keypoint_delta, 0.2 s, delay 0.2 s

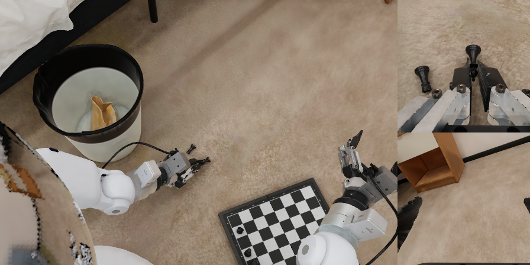R 385 827 388, 53 16 84, 75 37 -54, 101. L 10 1121 474, 71 52 47, 48 12 -87, 9. Camera 1142, 0 89 45, 100 0 0

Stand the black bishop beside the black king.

L507435488499513475527500458
